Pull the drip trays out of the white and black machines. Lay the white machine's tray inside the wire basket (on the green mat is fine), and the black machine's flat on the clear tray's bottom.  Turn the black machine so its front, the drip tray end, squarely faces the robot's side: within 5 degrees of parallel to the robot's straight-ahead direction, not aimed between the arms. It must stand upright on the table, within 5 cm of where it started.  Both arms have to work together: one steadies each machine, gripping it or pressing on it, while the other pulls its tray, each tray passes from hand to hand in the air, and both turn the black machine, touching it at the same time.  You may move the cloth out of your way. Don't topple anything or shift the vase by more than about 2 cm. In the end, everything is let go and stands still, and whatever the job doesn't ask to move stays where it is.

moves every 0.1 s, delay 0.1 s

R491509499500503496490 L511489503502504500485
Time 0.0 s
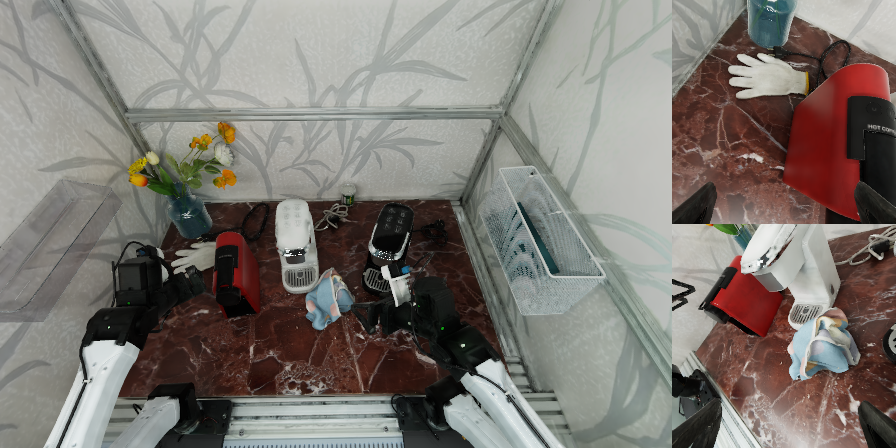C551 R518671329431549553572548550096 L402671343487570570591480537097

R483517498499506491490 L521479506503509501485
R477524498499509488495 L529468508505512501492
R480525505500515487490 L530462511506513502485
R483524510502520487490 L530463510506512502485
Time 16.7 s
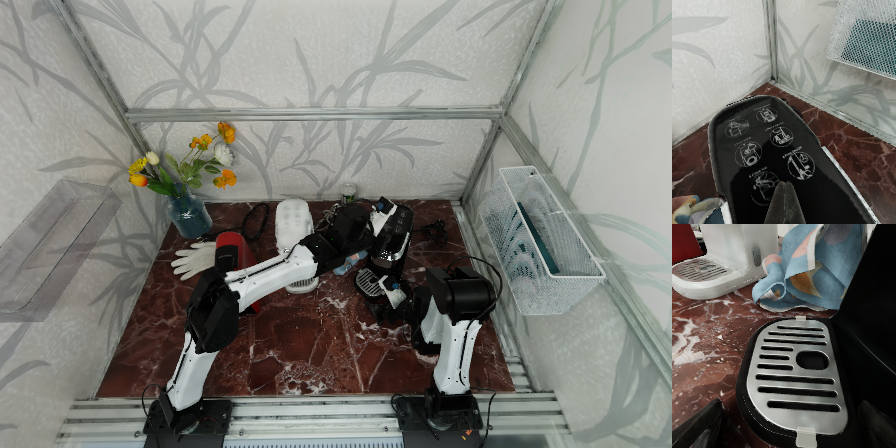C551 R531722362440537571574494567096 L537664380571539559564501423000

R501499507501503501471 L499514499498500503500
R501499506501503501471 L499514499498500503500
R501500505501503501485 L499514499498500503500
R501500505501503501487 L499514499498500503500
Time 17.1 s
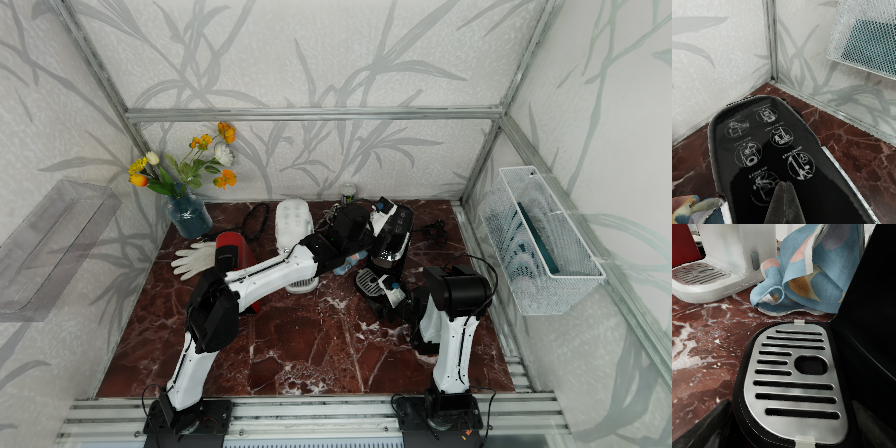C551 R531722363440536571575494566081 L537664380571539559564501423000

R501500504501503501487 L499514499497500503500
R502500504500502500487 L499514499497500503500
R502500503 L499514499498500503500
R502500503 L499514499498500503500
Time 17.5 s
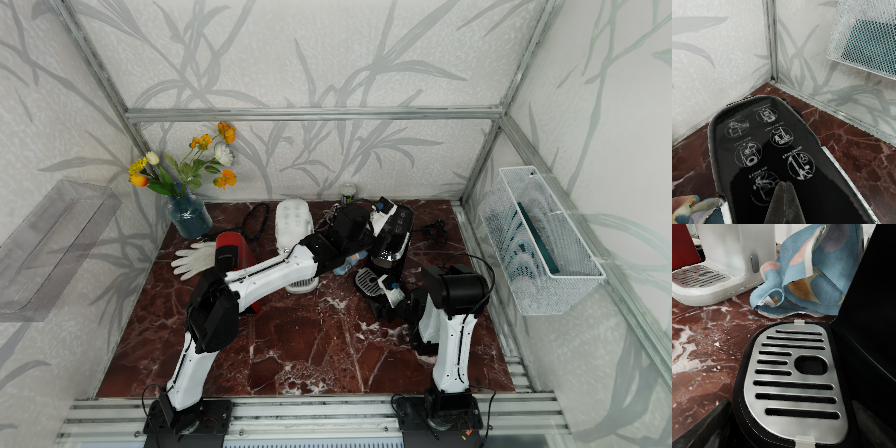C551 R531721363440535572575494566081 L537664380571539559564501423000

R502500502 L499514499498500503500
R502500502 L499514499498500503500
R509494495 L499514499498500503500
R517489487 L499514499497500503500
R514476479500499500490 L499514499497500503500
R509466474501496500490 L499514499498500503500
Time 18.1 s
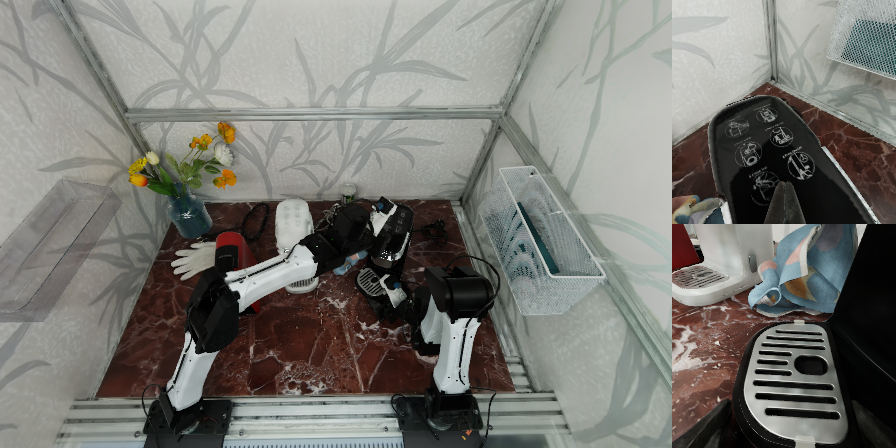C551 R533720362441536573577496564081 L537664380571539559564501423000

R499460474503492499490 L499514499498500503500
R489465469500489500490 L499514499498500503500
R482476463495487500490 L499514499498500503500
R479483459491487500490 L499514499497500503500
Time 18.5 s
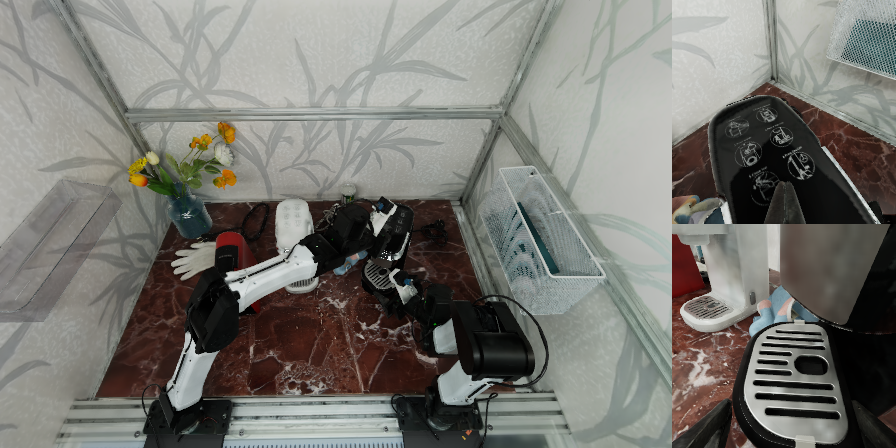C551 R536704360442529576577489563081 L537664380571539559564501423000

R482497465490488500490 L499514499497500503500
R483507471490489500490 L497499498498500503500
R486514478490491500490 L495484496498500503500
R486507482494492500490 L494470495498500503500
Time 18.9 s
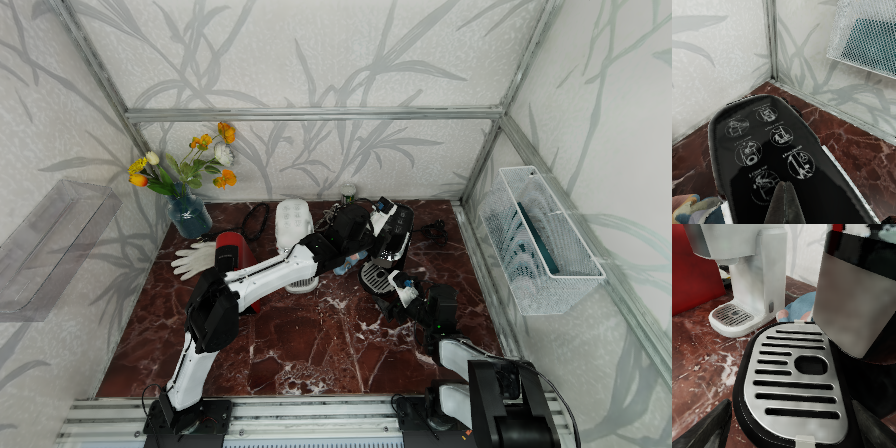C551 R533697352438533571574492567081 L536664380570541558564501423000

R488497486499492500490 L495468496
R486490487501492500490 L488461492506503499514
R483486485501492500490 L483452488513506497507
R484486488502492500490 L485451489515506495500
